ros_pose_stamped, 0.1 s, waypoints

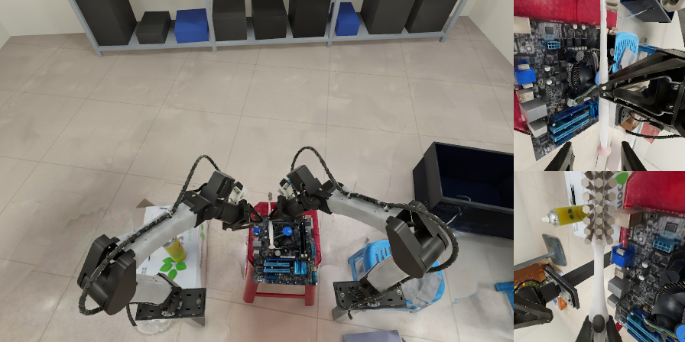R 224 -17 576, -3 70 -71, -4 -71 -70, 11. L 199 38 610, -1 -73 -69, 1 -69 73, 39. Camera -162 30 1423, 56 0 -83, -4 -100 -2
right_pose: {position: {x: 0.2242, y: -0.0170, z: 0.5759}, orientation: {x: -0.925, y: 0.013, z: 0.022, w: 0.379}}
right_gripper: {position: 0.0114}
left_pose: {position: {x: 0.1992, y: 0.0382, z: 0.6098}, orientation: {x: 0.919, y: 0.004, z: -0.009, w: 0.395}}
left_gripper: {position: 0.0391}

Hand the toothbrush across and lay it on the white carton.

right_pose: {position: {x: 0.2375, y: -0.0045, z: 0.5818}, orientation: {x: -0.921, y: 0.007, z: 0.000, w: 0.390}}
right_gripper: {position: 0.0044}
left_pose: {position: {x: 0.1998, y: 0.0389, z: 0.6091}, orientation: {x: 0.919, y: 0.002, z: -0.008, w: 0.395}}
left_gripper: {position: 0.0385}
